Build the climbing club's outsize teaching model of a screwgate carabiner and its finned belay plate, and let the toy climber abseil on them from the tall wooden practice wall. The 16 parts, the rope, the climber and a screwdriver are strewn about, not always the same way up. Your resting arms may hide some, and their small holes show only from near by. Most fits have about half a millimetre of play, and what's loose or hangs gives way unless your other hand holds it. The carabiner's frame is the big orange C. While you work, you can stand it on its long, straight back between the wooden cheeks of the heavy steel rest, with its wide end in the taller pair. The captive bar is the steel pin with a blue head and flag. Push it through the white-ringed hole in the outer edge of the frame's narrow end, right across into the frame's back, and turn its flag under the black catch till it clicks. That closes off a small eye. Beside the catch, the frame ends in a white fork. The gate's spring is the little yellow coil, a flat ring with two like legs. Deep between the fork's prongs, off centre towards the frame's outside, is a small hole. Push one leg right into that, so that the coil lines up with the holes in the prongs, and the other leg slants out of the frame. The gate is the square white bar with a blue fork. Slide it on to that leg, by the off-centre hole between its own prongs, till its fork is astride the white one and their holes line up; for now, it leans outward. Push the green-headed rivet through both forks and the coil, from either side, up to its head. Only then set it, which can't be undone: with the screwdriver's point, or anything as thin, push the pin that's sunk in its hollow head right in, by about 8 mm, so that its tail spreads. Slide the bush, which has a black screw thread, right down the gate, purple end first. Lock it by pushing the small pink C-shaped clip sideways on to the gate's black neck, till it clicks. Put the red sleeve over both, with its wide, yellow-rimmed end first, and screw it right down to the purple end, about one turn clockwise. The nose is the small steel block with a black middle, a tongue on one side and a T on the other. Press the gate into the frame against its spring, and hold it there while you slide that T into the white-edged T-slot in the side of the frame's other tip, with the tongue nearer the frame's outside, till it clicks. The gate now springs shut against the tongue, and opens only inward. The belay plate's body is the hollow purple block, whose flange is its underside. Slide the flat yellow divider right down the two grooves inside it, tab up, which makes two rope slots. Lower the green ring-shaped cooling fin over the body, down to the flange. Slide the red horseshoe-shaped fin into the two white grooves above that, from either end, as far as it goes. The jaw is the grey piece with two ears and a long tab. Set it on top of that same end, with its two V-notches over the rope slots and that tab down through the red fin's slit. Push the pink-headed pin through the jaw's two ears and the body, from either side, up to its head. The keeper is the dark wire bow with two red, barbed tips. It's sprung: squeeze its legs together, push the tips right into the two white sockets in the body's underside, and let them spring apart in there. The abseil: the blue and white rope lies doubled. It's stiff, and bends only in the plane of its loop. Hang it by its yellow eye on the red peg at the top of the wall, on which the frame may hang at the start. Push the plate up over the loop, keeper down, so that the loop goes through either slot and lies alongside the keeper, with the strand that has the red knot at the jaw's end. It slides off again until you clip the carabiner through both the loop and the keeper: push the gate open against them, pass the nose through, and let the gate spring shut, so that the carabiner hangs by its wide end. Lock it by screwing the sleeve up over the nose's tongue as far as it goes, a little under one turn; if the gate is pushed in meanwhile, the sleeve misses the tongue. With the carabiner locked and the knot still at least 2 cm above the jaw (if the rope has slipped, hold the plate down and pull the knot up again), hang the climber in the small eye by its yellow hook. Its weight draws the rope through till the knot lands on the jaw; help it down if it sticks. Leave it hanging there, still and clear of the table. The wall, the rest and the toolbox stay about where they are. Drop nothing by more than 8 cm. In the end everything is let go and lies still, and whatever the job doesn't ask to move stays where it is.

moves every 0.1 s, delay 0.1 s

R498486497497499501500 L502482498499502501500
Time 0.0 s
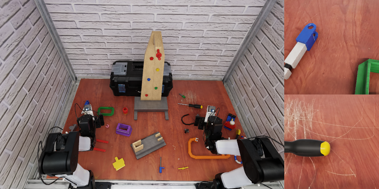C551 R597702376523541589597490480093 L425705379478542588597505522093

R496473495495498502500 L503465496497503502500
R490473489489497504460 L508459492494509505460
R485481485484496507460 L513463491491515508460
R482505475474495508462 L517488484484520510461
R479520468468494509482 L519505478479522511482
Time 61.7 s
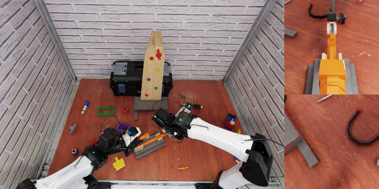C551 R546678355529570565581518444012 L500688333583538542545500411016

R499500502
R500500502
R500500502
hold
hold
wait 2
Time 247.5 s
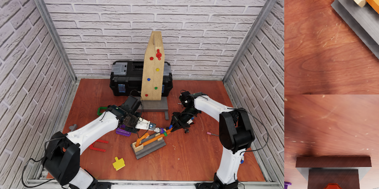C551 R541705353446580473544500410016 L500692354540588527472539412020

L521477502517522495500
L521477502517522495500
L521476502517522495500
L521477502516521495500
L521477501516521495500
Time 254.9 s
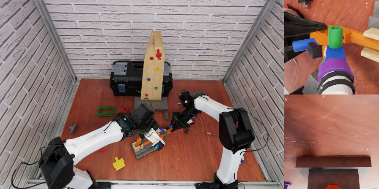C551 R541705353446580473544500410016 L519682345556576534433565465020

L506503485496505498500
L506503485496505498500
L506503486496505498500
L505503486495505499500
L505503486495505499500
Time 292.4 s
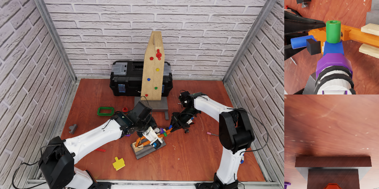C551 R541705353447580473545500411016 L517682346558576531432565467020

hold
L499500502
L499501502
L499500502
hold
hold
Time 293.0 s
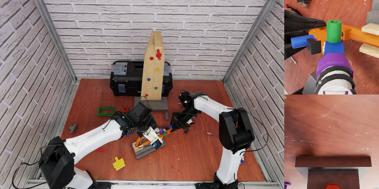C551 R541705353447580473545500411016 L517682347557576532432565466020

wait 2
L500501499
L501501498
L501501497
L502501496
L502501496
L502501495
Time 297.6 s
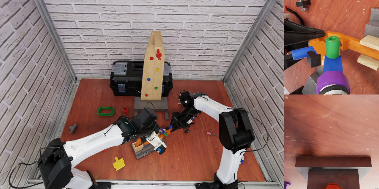C551 R541705353447580473545500411016 L520682342554576536432565465020

L506500487497504498500
L506500487497504498500
L506500487497504498500
L506500487497504499500
L500500500500500500500
hold
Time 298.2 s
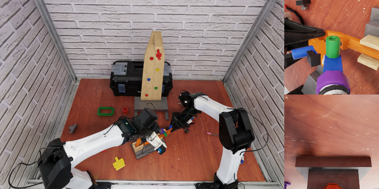C551 R541705353447580473545500411016 L520682342554576537433565465020

hold
hold
L501500499500500500514
L501500499500500500512
L500500500500500500508
L495500507501497501500
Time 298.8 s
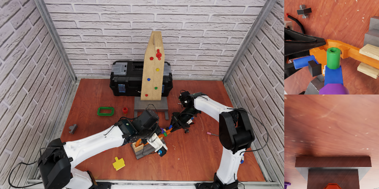C551 R541705353447580473545500411016 L522682339556576534432565466031

L494500509502496501500
L495500509502497501500
L495499508502497501500
L496499507502497501500
L498499504
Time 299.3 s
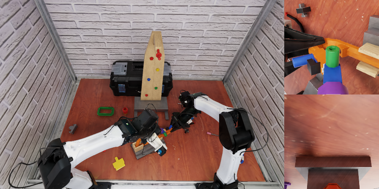C551 R541705353447580473545500411016 L521682340555576535432565465031

L499499503
hold
hold
hold
hold
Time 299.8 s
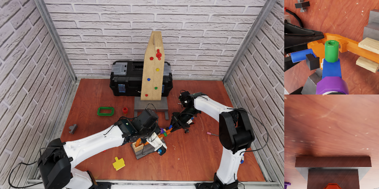C551 R541705353447580473545500411016 L520682341554576537432565465031

L490484493
L478470487
L471471500497492499524
L471479518495486498524
L483494519494487500514
L485507521491486501500
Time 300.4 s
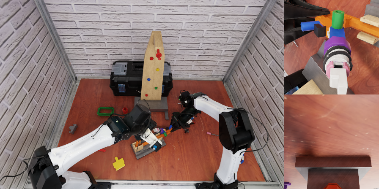C551 R541705353447580473545500411016 L512674343552575541438566458054

L487511524490484500500
L483510531489481499500
L481509533490479498500
L481508530489478498500
L481509527489478498500
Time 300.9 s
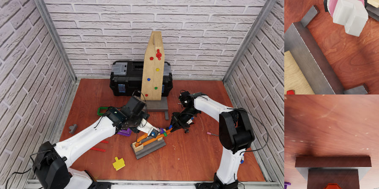C551 R541705353447580473545500411016 L504677354542580544450560438055

L480510526488476497500
L478511524488476497500
L478512521488475497500
L478512519488475497500
L479511516488475497500
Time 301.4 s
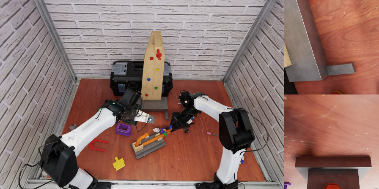C551 R541705353447580473545500411016 L494681364530584545475552419055

L480511514488475497500
L481511512488474497500
L482511511487474497500
L483511510487474498500
L483511509487474498500
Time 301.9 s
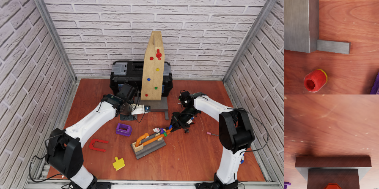C551 R541705353447580473545500411016 L486684370520589541505541409055

L484511507488474498500
L485510506487473498500
L487509506488473498500
L488509507488473498500
L488510506487473498500
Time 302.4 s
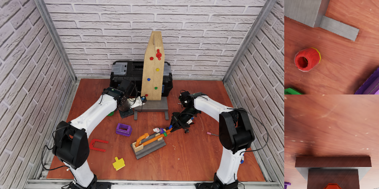C551 R541705353447580473545500411016 L481686375511593535536529412055

L489509506487473498500
L491509507487473499500
L492509506487474499500
L493510506488475500500
L493511505488476500500
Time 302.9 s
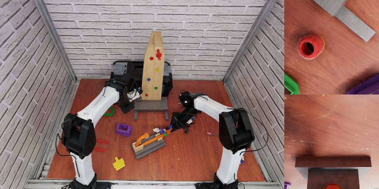C551 R541705353447580473545500411016 L478686380504596527564518425055

L494511505488477500500
L494511506488479500500
L494512506489480500500
L495513505489480500500
L496514504489482500500
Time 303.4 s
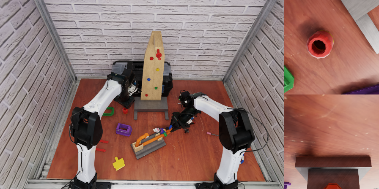C551 R541705353447580473545500411016 L476688385500598519583510445055

L497514505489483500500
L497515504489484499500
L497516503489485499500
L497516501489486499500
L497517501489487499500
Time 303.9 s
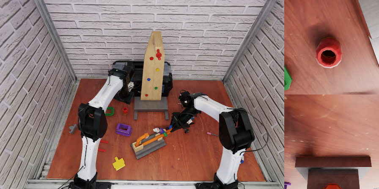C551 R541705353447580473545500411016 L475690391499599513593506463055

L498515497491492500500
L498515496491493500500
L499514496492493500500
L500514500492493500500
L498516500492493500500
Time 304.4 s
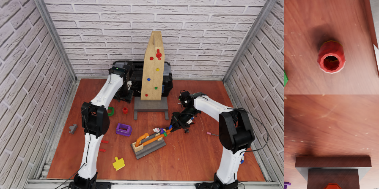C551 R541705353447580473545500411016 L475692393499600508596503474055

L497516499491493500500
L497516497491493500500
L499513496492495500500
L499512493493497500500
L500511491493499500500
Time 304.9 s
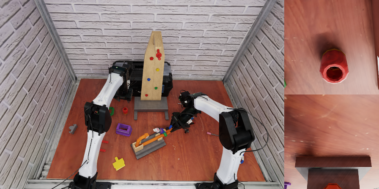C551 R541705353447580473545500411016 L474694396500600505598501482055

L500510492494500501500
L500510492494500501500
L499510493494500501500
L500510494495500501500
L500507496497501501500
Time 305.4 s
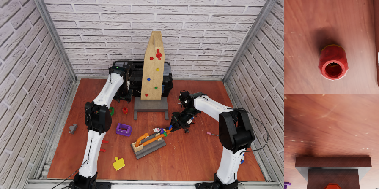C551 R541705353447580473545500411016 L474696395500600502599501483055

L500503498
hold
hold
L502512499499494500500
L503524499499488499500
L504530500501485499500
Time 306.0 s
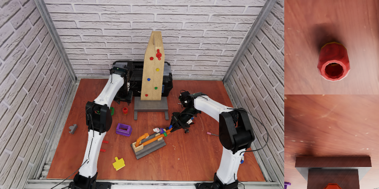C551 R541705353447580473545500411016 L474700393498600497599501485055

L505523506505485498500
L507508512509487497500
L507497517512490496500
L506492515511493497500
L505492512510496497500
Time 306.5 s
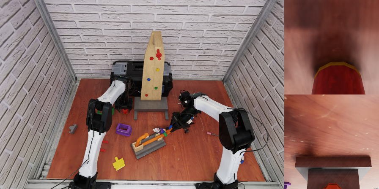C551 R541705353447580473545500411016 L473715391497600492600503500055

L505490511509497498500
L504490510508498498500
L504489510507499498500
L504491508507500498500
L503493507506500498500
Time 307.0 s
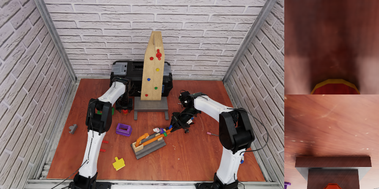C551 R541705353447580473545500411016 L474718392498600495600502503055

L503492506506500498500
L503487508506500498500
L503485508506500498500
L503484507506500499500
L503484507506500499500
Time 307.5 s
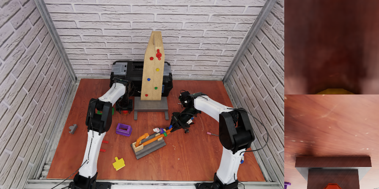C551 R541705353447580473545500411016 L474720392498600494600502503055

L503484507506500499500
L502485506505500499500
L502488505504500499500
L502494502
hold
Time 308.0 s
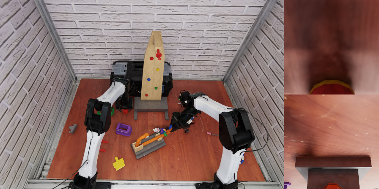C551 R541705353447580473545500411016 L474716393500600499600500503055

hold
hold
hold
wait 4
L499501500500500500495
L499501500500500500495
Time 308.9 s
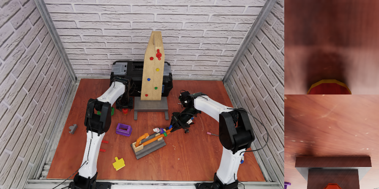C551 R541705353447580473545500411016 L475716394500600500600500503054

L499501500500500500494
L500500500500500500494
L500500500500500500494
L500500500500500500494
L500500500500500500494
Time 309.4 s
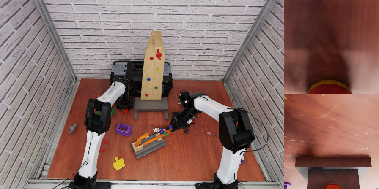C551 R541705353447580473545500411016 L475716393500600500600500503044

L500500500500500500494
L500500500500500500494
L500500500500500500494
L500500500500500500494
L499500500500500500494
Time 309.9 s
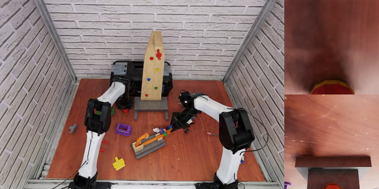C551 R541705353447580473545500411016 L475716393500600500600500503035

L500500500500500500495
L500500500500500500495
L500500500500500500507
hold
hold
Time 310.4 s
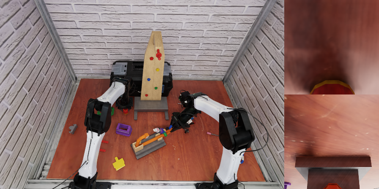C551 R541705353447580473545500411016 L475716393500600500600500503035

hold
L501480498500499499500
L502460496500498499500
L510450482500492493500
L519447468501487488500
L525454451499483484500
L531460450499480481500
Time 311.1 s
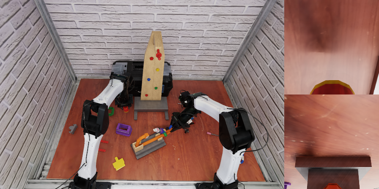C551 R541705353447580473545500411016 L477703388506600501599494510035

L533466456500478480500
L534469460500477479500
L534470463500477479500
L534468464501477478500
L533469467501478479500
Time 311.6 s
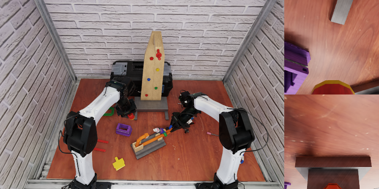C551 R541705353447580473545500411016 L487689367526597504591474534035

L531470469500479480500
L530472472500480481500
L528474473499481482500
L526475474499481483500
L526474475500482483500
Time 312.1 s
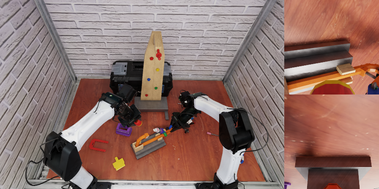C551 R541705353447580473545500411016 L496679351543589514573457552035

L526474475500481483500
L525474475500481483500
L523480483500482485500
L521486492500484488500
L518492499500486491500
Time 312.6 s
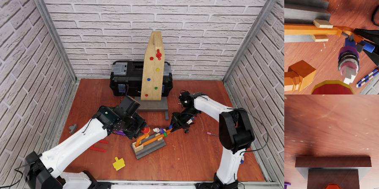C551 R541705353447580473545500411016 L505670337556580522554445564035

L515495503500489493500
L512498507501492495500
L510499509502495496500
L510502510503497497500
L510504510502498498500
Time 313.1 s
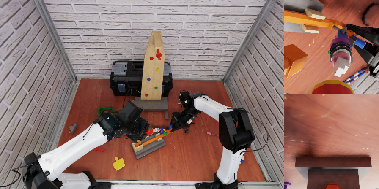C551 R541705353447580473545500411016 L509669336558577526544443569035

L511505510
L511506510
L510507508
L508506507
L507504507
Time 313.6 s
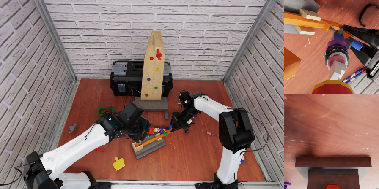C551 R541705353447580473545500411016 L510670337559576527543442569035

L506503507
L506504507
L506504507
L505503505
L503501503
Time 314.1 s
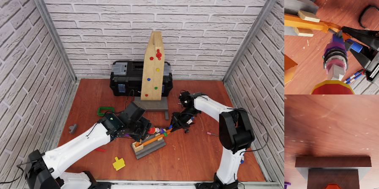C551 R541705353447580473545500411016 L511672338558576528543442569035

L502499502
hold
hold
hold
hold
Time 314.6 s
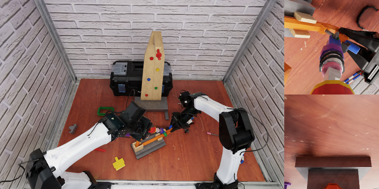C551 R541705353447580473545500411016 L512672338559576528542441569035

L501502500
L503505501501500500500
L504507502
L504509502501500499500
L504509503
L505508503
L505505503
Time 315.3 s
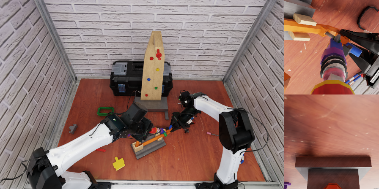C551 R541705353447580473545500411016 L513674339559575529542440568035

L506505503
L505506503
L504506502
L502505501
L501503500
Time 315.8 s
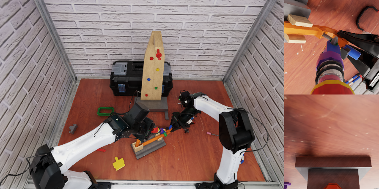C551 R541705353447580473545500411016 L515676340560575529542440568035

L500502500
L500503500
L500503499
L499503499
L499502499
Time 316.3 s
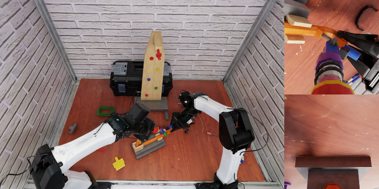C551 R541705353447580473545500411016 L516676340560575529542440568035

hold
hold
hold
L499500501
L499499502
L499499502
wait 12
L502500500
L504502500
L505503500
L506503501
L506503501
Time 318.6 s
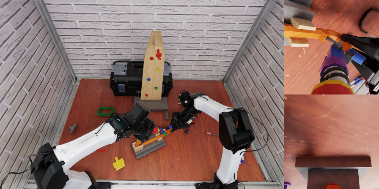C551 R541705353447580473545500411016 L516678340559576529542441569035

L507503502
L507503501
L507504501
L505503500
L504502499
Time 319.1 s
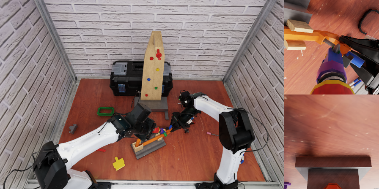C551 R541705353447580473545500411016 L517679342559576529542441569035

L503502498
L503502498
L503502498
L503502498
L500500500
L500500500
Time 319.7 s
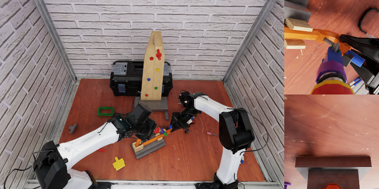C551 R541705353447580473545500411016 L517679341559575529542441568035

L499499500
L499499500
L498498499
L497497499
L497497499
L497497499514517507500
L498498499528535515500
L499499500541550521500
L500500500547558524500
L500501500550561526500
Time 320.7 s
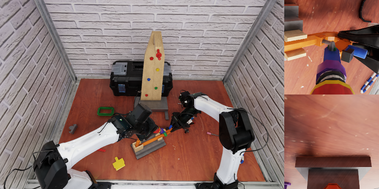C551 R541705353447580473545500411016 L518679341559575529566434537035

L501502501552563526500
L502504501553564527500
L503504502553565527500
L504505502553566527500
L504503502554566527500
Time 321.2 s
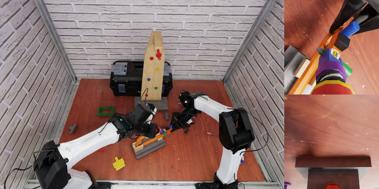C551 R541705353447580473545500411016 L518679341559575529575462446035

L504502502554566527500
L503501502554566527500
L503501501554566527500
L503501500553566527500
L503501500553566527500
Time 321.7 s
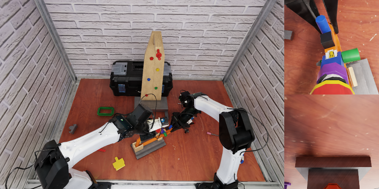C551 R541705353447580473545500411016 L518680342558575530513528405035

L503502500553566527500
L504503500553566527500
L505504500552566527500
L504503499538549520500
L503504499523531513500
